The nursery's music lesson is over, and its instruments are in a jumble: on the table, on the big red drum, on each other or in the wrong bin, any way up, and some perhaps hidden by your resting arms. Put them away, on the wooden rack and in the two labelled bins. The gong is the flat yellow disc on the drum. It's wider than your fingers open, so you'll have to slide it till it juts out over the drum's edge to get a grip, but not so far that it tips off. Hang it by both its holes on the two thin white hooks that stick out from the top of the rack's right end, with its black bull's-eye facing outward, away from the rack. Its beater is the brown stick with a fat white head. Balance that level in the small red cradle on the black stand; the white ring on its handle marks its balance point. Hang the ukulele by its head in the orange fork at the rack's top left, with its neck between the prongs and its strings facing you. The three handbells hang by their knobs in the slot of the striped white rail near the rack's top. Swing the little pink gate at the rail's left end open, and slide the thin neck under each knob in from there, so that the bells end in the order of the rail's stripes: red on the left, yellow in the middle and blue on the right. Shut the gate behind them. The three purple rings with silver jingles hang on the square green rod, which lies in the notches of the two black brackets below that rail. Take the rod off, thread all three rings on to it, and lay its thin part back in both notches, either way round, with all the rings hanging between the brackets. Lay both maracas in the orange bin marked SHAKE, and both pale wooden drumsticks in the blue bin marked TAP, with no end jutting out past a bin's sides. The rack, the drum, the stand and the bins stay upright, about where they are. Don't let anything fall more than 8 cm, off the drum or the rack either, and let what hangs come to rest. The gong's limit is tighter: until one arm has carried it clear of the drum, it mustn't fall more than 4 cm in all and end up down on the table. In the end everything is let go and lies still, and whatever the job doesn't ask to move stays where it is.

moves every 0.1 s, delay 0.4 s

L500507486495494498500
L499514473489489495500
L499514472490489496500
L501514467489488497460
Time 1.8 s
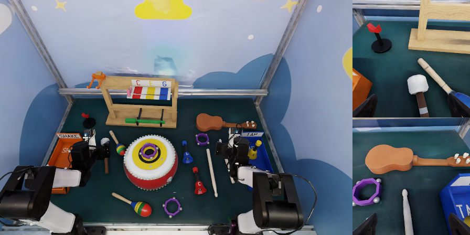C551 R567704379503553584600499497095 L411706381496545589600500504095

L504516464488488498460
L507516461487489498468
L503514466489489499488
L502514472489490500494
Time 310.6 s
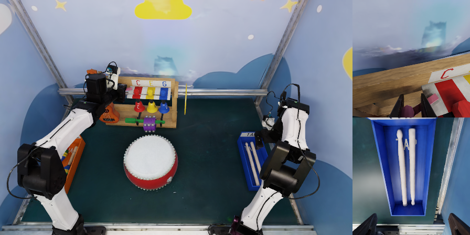C551 R603687362500600499600500501095 L445652422527535589595501470023

L516495479
L516495481501501499500
L515495484
L514495487
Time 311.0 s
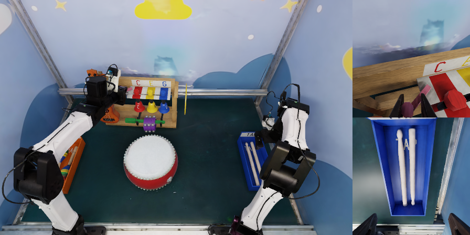C551 R603687362500600499600500501095 L445652418527536589596502471023

L512494489
L512494490
L512494490502502499500
L511494491
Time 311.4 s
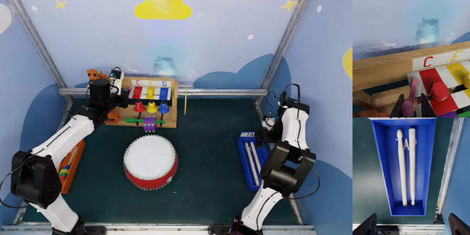C551 R603687362500600499600500501095 L450652414527536589595501470023

L507494492
L505494492
L504494492
L505494492
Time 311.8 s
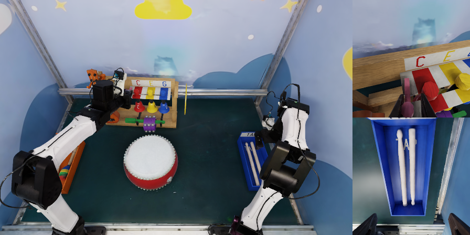C551 R603687362500600499600500501095 L453652413528536589595501469023

L504495492
L504495493
L502495496
L501497498
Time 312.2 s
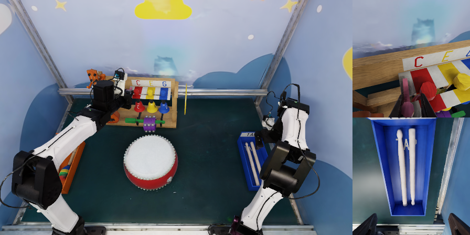C551 R603687362500600499600500501095 L453652413529536589595501469023

L501499499
hold
hold
L495501502499500500511
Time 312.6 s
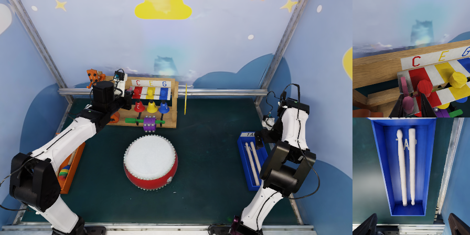C551 R603687362500600499600500501095 L454651411529535589595501469023

L489502504499500500511
L486500495499499500507
L485497487
L481494477499498501540
L480492472498498501540
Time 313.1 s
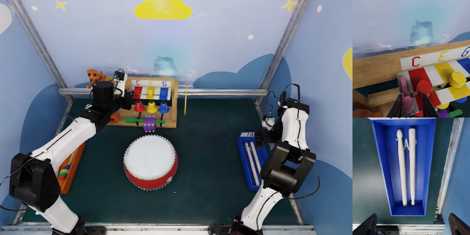C551 R603687362500600499600500501095 L454650411529534589595501469030

L483499481497498502540
L484504483496498502524
L485510485494498502514
L484513484493498503500
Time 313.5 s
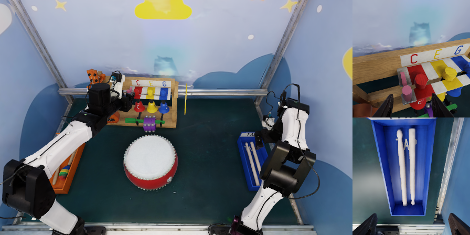C551 R603687362500600499600500501095 L452647406531533589595500468062

L485508485495498502500
L486507490496498502500
L486506488496498502500
L485504486496498502500
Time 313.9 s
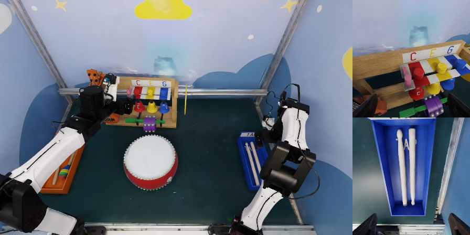C551 R603687362500600499600500501095 L450643399531531590595500468095

L487506489496498502500
L488508495496498502500
L491512501495498502500
L491517504494498502500
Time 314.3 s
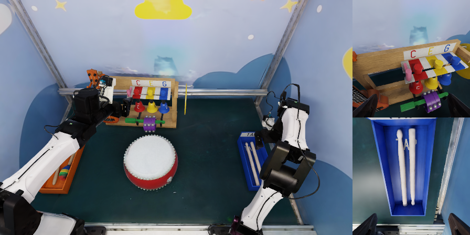C551 R603687362500600499600500501095 L448641394531531590595500468095

L491517504495498502500
L491516504495498502500
L494514504495498502500
L497510503497499502500
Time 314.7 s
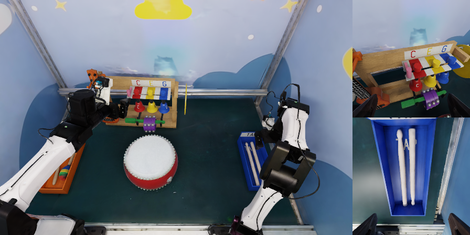C551 R603687362500600499600500501095 L447639391531530590595500468095

L499507503
L499502502
hold
hold
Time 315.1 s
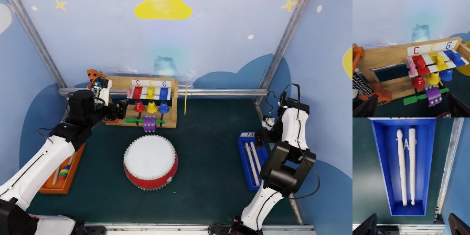C551 R603687362500600499600500501095 L445642391529533590595500469095

hold
hold
hold
hold
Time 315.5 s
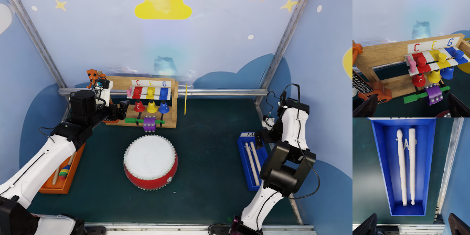C551 R603687362500600499600500501095 L445643392529535589595501469095

hold
hold
hold
hold
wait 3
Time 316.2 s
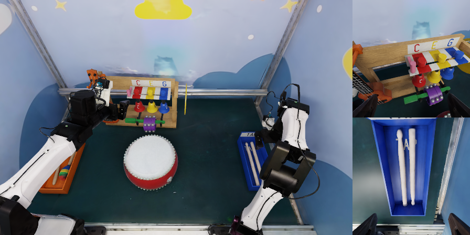C551 R603687362500600499600500501095 L445643392529534589595501469095

done
